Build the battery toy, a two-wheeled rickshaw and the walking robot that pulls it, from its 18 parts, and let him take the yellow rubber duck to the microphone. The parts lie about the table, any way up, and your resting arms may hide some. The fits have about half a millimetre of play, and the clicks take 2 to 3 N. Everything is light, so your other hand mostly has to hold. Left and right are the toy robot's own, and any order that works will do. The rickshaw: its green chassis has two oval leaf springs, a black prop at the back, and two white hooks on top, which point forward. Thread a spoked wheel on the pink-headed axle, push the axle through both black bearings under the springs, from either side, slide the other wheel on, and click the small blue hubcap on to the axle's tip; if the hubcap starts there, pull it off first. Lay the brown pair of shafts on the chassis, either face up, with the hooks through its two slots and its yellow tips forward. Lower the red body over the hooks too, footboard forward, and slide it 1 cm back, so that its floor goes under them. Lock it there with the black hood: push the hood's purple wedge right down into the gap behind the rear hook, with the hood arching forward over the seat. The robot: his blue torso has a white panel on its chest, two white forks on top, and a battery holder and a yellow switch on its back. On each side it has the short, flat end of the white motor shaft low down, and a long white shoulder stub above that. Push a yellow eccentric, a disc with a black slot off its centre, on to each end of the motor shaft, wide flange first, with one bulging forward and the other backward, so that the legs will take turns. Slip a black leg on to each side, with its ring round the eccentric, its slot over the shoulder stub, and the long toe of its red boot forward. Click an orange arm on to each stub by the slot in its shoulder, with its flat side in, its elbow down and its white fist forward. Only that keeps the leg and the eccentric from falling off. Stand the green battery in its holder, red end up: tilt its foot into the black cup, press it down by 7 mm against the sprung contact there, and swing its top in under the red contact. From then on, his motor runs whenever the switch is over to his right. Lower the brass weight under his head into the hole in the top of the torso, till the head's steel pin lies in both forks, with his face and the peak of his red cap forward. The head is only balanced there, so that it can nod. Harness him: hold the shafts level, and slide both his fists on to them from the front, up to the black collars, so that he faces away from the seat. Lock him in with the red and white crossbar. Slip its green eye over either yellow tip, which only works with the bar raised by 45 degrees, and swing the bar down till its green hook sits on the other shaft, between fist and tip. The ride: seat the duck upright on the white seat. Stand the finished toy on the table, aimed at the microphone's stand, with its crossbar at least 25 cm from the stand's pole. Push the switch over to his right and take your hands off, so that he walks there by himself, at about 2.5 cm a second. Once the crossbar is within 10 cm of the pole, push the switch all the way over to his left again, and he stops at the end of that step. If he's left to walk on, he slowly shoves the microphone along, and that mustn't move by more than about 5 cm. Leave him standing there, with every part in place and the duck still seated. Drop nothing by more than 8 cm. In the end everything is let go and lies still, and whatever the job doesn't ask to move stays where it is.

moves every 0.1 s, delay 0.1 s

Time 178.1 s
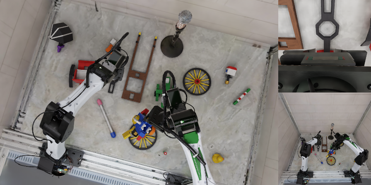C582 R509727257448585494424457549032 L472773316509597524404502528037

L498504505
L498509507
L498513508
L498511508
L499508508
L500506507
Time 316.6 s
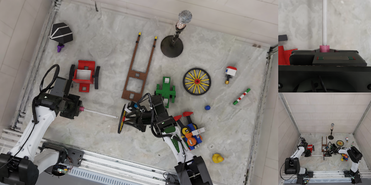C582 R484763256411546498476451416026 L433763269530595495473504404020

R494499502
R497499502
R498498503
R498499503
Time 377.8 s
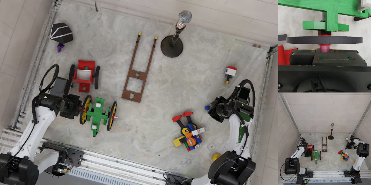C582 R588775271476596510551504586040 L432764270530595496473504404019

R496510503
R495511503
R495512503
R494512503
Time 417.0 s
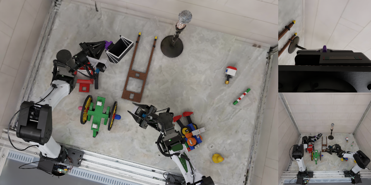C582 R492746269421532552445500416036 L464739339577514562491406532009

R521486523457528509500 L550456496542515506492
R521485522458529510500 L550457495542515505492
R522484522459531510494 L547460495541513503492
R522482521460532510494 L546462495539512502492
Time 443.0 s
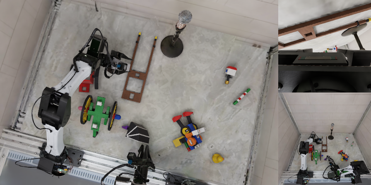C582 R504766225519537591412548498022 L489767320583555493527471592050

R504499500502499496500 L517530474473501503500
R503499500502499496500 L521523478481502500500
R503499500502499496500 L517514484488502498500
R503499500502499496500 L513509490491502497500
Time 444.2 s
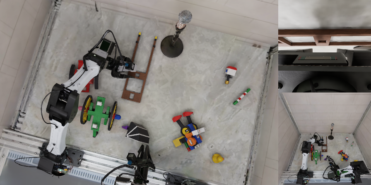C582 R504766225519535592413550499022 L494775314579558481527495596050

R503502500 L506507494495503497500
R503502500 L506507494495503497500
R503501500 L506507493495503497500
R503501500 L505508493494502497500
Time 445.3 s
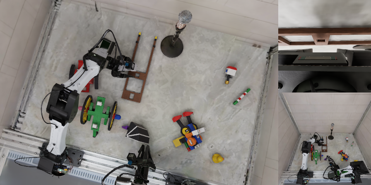C582 R505766225519535592414551499022 L494775314579558481527495596050

L505507493495502497500
L505503494496502496500
L505501495496502496500
L505501495496502496500
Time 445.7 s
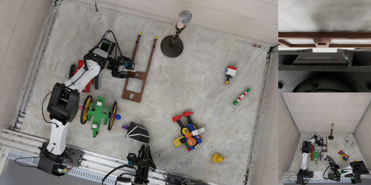C582 R505766225519534592414552498022 L494777314579558480527497596050

L505501494496502496500
L511505493497502496500
L516508492496502496500
L519510490496502496500
L516511490496502497500
L514512491496502497500
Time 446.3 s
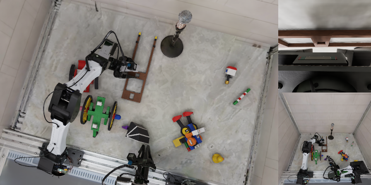C582 R505766225519534592414552498022 L497777313580557480527496596050

L511513492496502498500
L510514492495501498500
L511514491495501498500
L512512492496501498500
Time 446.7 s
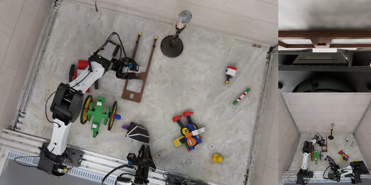C582 R505766225519534592414552498022 L499778313580557480527496596050

L512513492496502498500
L509513492496502499500
L506512493496501499500
L505508495497501498500
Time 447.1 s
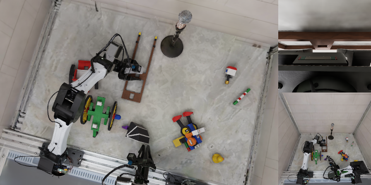C582 R505766225519534592414552498022 L502780312580556479528497596050

L504506496497501498500
L504507495497501499500
L503507494497501499500
L503507494497501499500
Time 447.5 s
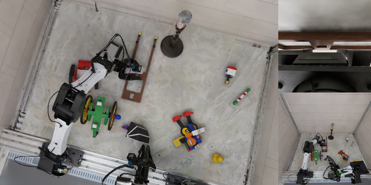C582 R505766225519534592414552498022 L502780312580556479527496596050

L503507494497501499500
L503507494497502499500
L503507494497502499500
L503507494497502499500
L503507495497501499500
L503506495497502499500
L503505495497501499500
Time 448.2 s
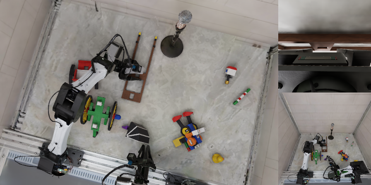C582 R505766225519534592414552498022 L502781312580556479528497596050

L502502496498501498500
L503500497
L502501497
L502501496
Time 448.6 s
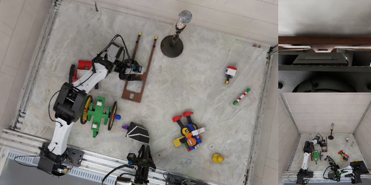C582 R505766225519534592414552498022 L502781311580556479528498596050

L502501496498501498500
L502501496498501498500
L502501496498501498500
L502501495497501499500
L501501495497501499500
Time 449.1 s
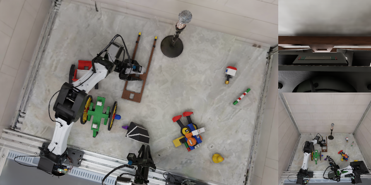C582 R505766225519534592414552498022 L502781312580556479527497596050

L501501495497501499500
L502501496498501499500
L502501496498501498500
L502501496498501498500
L501501495498501499500
L501501495497501499500
L501501495497502499500
L502501495498502499500
L502501496498501498500
L502501496
L502501496
L502501496498502498500
L502501496498502498500
L502501496498502498500
L502500496
L502500497
L502500497
L502500497
L502500496
L502500497
L502500497
L502500497
L502500497
L502500497
L502500497
L502498498
L501498499
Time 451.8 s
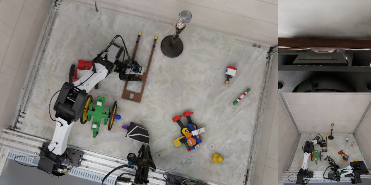C582 R505766225519534592414552498022 L502782311580555477528499596050

hold
hold
L501499500500500500471
L501499500500500500471
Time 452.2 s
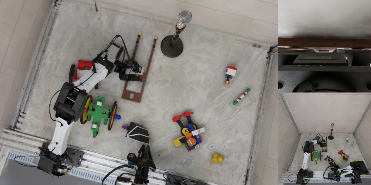C582 R505766225519534592414552498022 L503782311581554477528499596044

L501499500500500500484
L501499500500500500488
L501499500500500500488
L501499500500500500488
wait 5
L500490500
L500481500
L498463504498499498490
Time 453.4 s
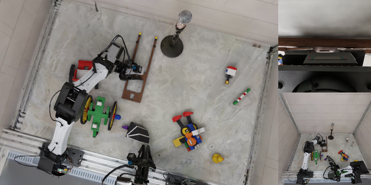C582 R505766225519534592414552498022 L503781310580554476529499596034

L496446509496497495490
L492430521491494489490
L488419530487491483490
L485417532483488485490
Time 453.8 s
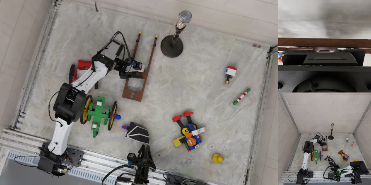C582 R505766225519534592414552498022 L503774313583550474527505596034

L485420526479486489490
L492427513477486495490
L497432505476486499490
L500436501477486501490
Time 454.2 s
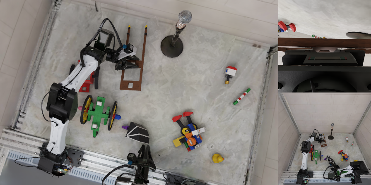C582 R505766225519534592414552498022 L498759321589539478512526596034

L499440501477485502490
L499443501477485503490
L498446501477484504490
L498448501477483505490
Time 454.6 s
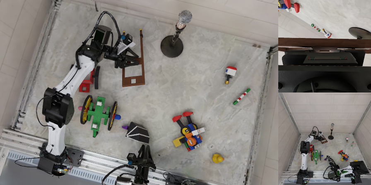C582 R505766225519534592414552498022 L498747321591537480499550587034

L498448502477482505490
L497447503478481504490
L497447503479480504490
L496447503479480503490
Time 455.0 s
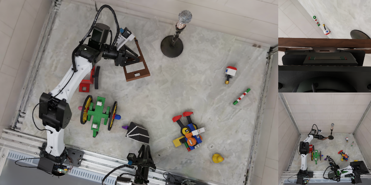C582 R505766225519534592414552498022 L498738321591537483484571568034

L496448503479480503490
L497449503478480502490
L496449504479479501490
R500482500500500500506 L496448503479479500490
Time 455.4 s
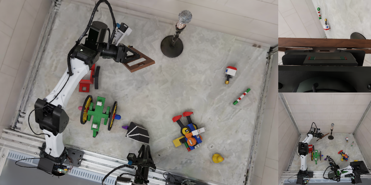C582 R505766225519534592414552498022 L498729321592537489471585544034

R500464500500500500506 L495447503479479500490
R499447508496504507500 L495445503480479499490
R497440515492507512500 L495445503480479498490
R497456524487510519500 L495446501479479497490
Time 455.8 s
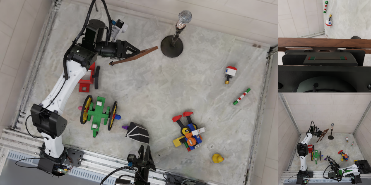C582 R504754227518536592411545500027 L498720322593536495465592516034

R497476528483510522500 L494447501479479496490
R493493529481508526500 L494447501479479495490
R485497531482505531500 L494446502480478495490
R477492533486502537500 L493447501480479494490
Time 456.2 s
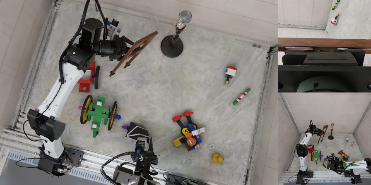C582 R507743237522551583403523512027 L498711322594535502466593485034

R472486535490500542500 L493448500480479494490
R468482538495497545500 L490455499479480495490
R465479540499495546500 L489462498478480496490
R463476543505492546500 L486474496478481497490
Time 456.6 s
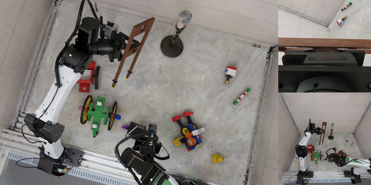C582 R508741249508564576403488520027 L497703322594533509473586457034

R463475544509489546500 L484483494477482499490
R464473545515487544500 L482496492477484501490
R463467547521485543500 L480509492475486504490
R462460548529484541500 L480516492476487505490
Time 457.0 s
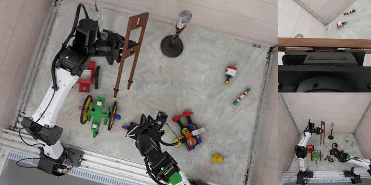C582 R506739261484559579415451519027 L495703320593536511480572434034

R462456550534484538500 L480518492478488505490
R465455546537484533500 L480514495483489505490
R469448543540485529500 L481508497487490504490
R472444537538487524500 L485496499494492502490
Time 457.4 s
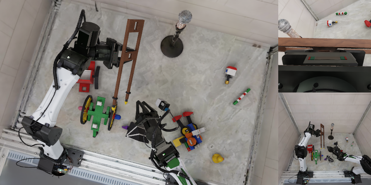C582 R501738275464533587433426500027 L492712317590544507481552416034

R474444533534488518500 L488493500499493501490
R476448526527490513500 L490490500501494501490
R477450522522492509500 L490488501503495501490
R483460512517494506500 L490484502505495500490
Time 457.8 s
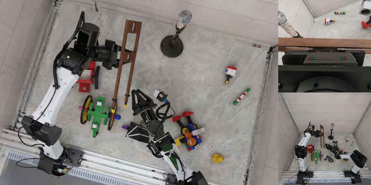C582 R496733286456509589445419481027 L491714317589546506483545412034

R488472506513495503500 L491484502505496500490
R491482502509495502500 L491484502505496500490
R491486502508495501500 L491484502505496500490
R491486502508495501500 L491484502505496500490
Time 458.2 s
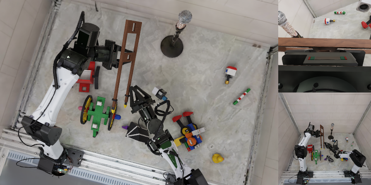C582 R495728288455503589447418476027 L491714317589546506483545412034

R491486502508496501500 L491484503505496500490
R492486502508496501500 L492485502505496500490
R492485502508496501500 L494489502504497500490
R492485502508496501500 L496495502502498500490
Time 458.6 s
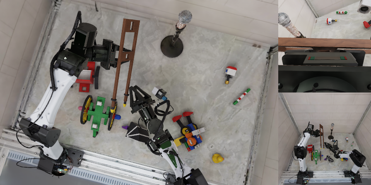C582 R494728288454502589448418475027 L490711317589545509485548413034

R492486502508496501500 L497498502
R492486502508496501500 L498499502
R492486502508496501500 L498499502
R492486501507496501500 L498499502
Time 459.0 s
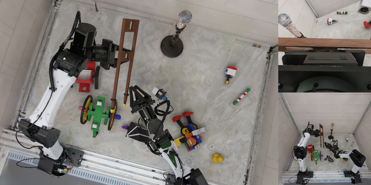C582 R494728288454502589448418475027 L489711317589545509485548414034

R492486501507496501500 L498498502
R493487501507496501500 L498499502
R494487501506496501500 L498498502
R494488501506497501500 L498498502
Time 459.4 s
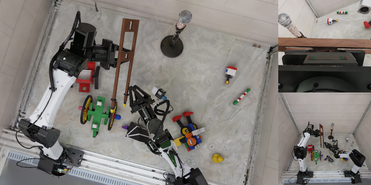C582 R494728288454501589448419474027 L489711317589545510485548413034

R494489501506497501500 L498498502
R495489501506497501500 L498498502
R495489501506497501500 L498498502
R495489501505497500500 L498498502
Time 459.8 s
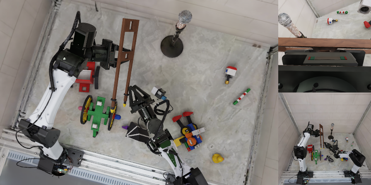C582 R494728288453500588448419473027 L489711317589545510485548413034

R495489501505497500500 L499498501
R495489501505497501500 L500498501
R496490501505498501500
R496490501505498501500 L500498500
R496490501505498501500
R496490501505498501500
R496490501505498501500 L500498500
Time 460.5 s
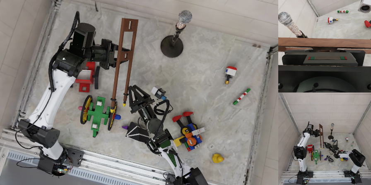C582 R493727288453500588448419472027 L489711317588546511486548413034

R496491501504498500500 L500498501
R497493500503498500500 L501498500
R498496500
R499498499
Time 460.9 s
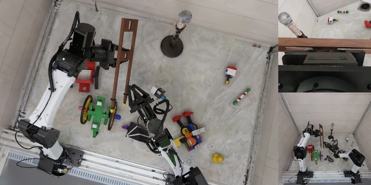C582 R493725288452497588449420469027 L489711317588546511486548413034

hold
hold
R497499505
R495499510
R494500513499500500500
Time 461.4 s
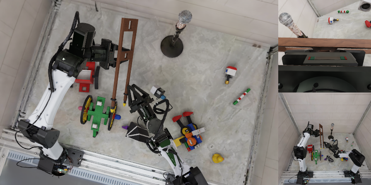C582 R492725289452496587449420469027 L489710317588545511486549414034

R496502510
R498504507
R498506507
R498507507497500499500
